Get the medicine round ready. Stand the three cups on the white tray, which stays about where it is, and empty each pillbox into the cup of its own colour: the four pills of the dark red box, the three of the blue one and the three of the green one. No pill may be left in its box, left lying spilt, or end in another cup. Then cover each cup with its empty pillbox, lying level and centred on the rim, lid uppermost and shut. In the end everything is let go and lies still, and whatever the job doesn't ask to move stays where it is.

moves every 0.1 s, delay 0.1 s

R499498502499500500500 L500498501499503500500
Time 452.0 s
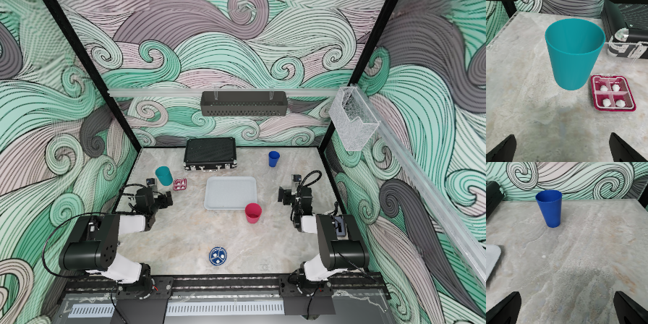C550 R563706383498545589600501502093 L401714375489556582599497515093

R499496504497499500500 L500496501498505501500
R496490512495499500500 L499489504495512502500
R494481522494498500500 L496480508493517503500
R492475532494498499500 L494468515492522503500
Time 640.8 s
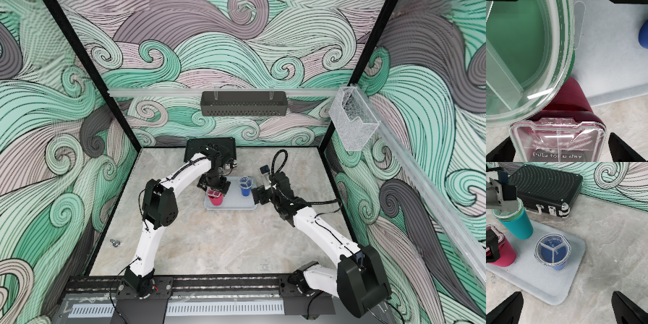C550 R524684371468560573591498541089 L469702371501600496596498472092

L500468502510502497500
L496465497516503495500
L493459494522504493500
L492458492527505491500
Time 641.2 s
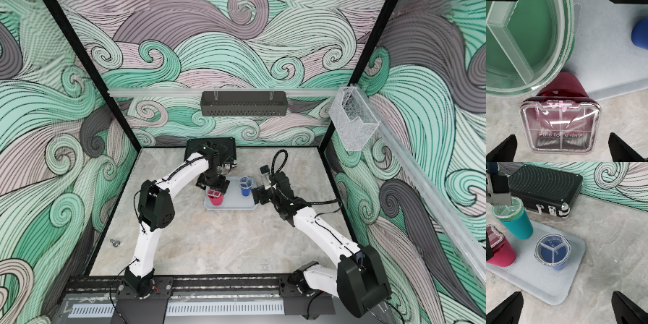C550 R524684371468560573591498541089 L467698367502600501596498472092

L494459496531507489500
L492466497532507488500
L490470498533508488500
L488471498533507487500
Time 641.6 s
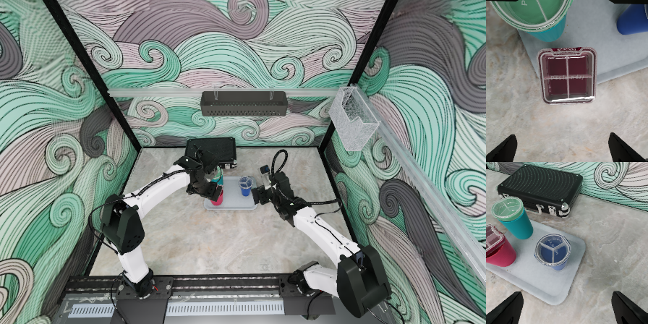C550 R524684371468560573591498541089 L461692358512597522594496466092

L488469499534507486500
L488467499535507486500
L488467499535507486500
L488467500534506486500
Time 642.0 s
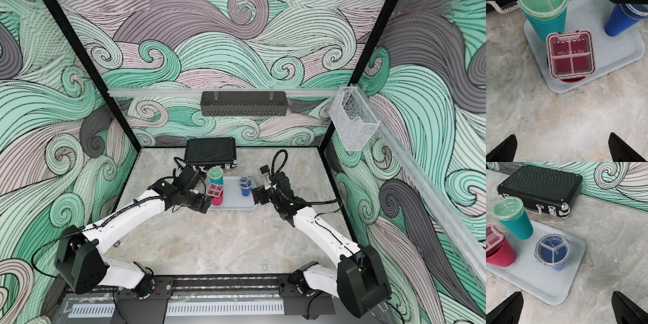C550 R524684371468560573591498541089 L455690350525587543591494458092

L488467502531505487500
L492468504527504489500
L496470505524505490500
L498473504521505492500
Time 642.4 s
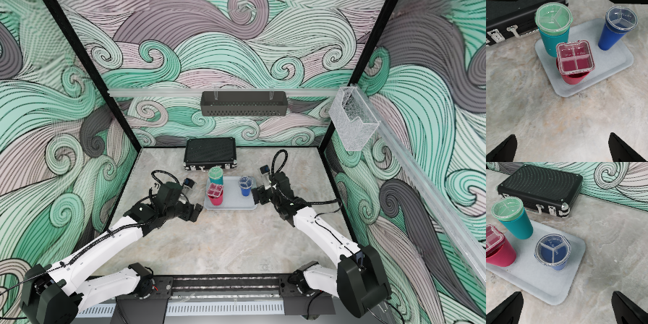C550 R524684371468560573591498541089 L449686348534572560589496455092

L497476503518504493500
L498476503516504493500
L499477503515503494500
L500479504513503495500
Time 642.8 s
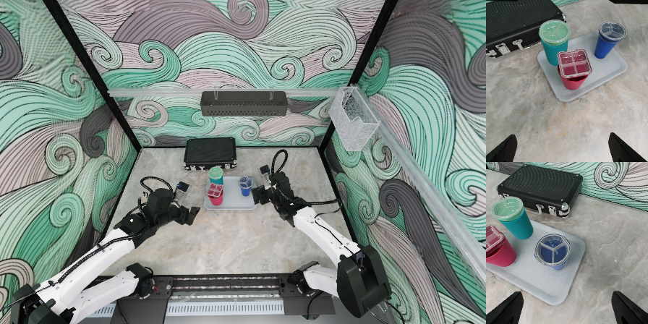C550 R524684371468560573591498541089 L447685346539565566588496453092

L500480503513503495500
L499479503514503495500
L498480502513503495500
L500480504512502496500
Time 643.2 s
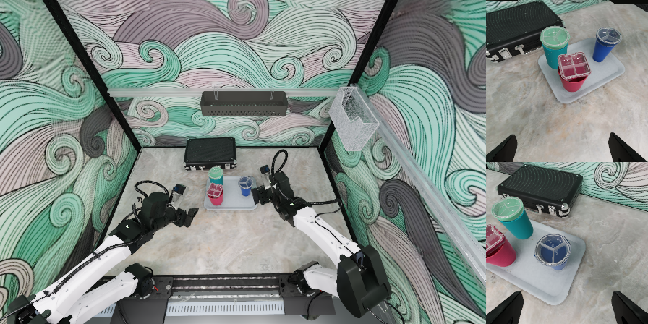C550 R524684371468560573591498541089 L446684345541560568587496451092

L502480506510502497500
L503482506509502497500
L503483506508502497500
L503483506508501497500
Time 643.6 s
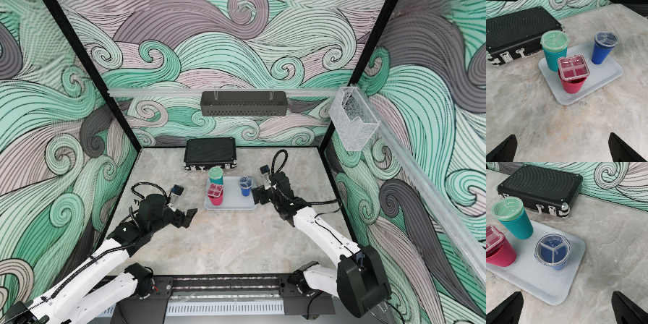C550 R524684371468560573591498541089 L446684345542559569587496450092

L502483506508501498500
L502485505508501498500
L501489504506501499500
L500494503503500499500
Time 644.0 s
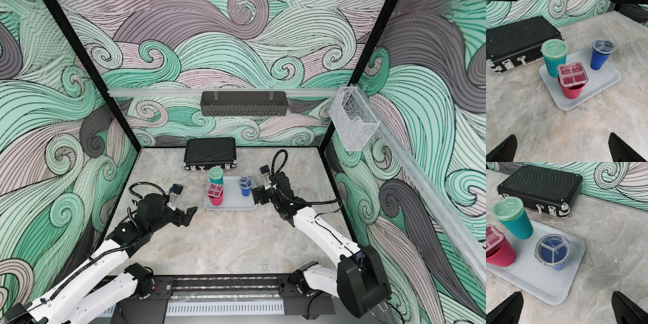C550 R524684371468560573591498541089 L447680346544553572586498449092

hold
hold
L500502499
hold
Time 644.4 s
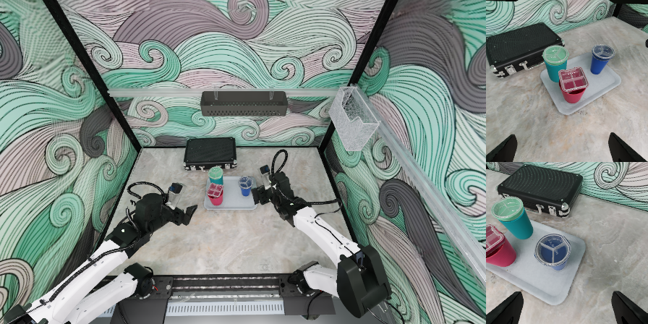C550 R524684371468560573591498541089 L447679346544553573586498449092

hold
hold
hold
hold
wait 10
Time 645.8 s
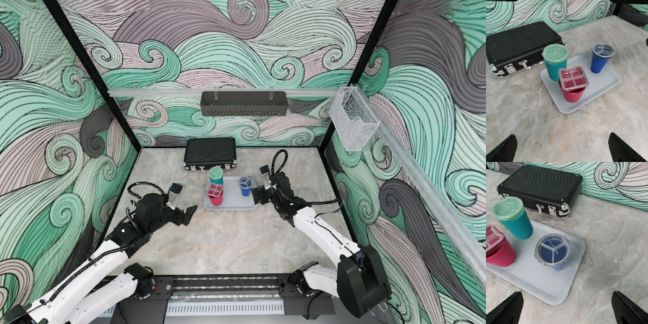C550 R524684371468560573591498541089 L446680346544553573586498449092

hold
hold
hold
hold
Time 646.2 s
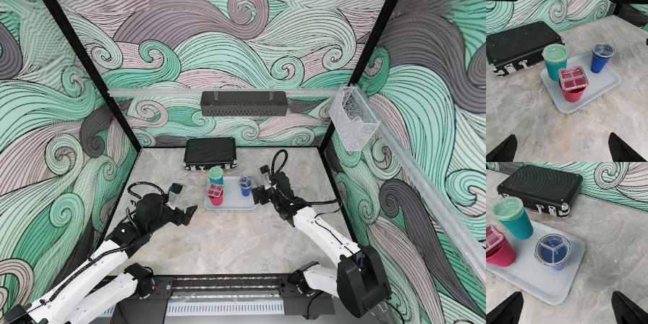C550 R524684371468560573591498541089 L446680346544553573586498449092

done
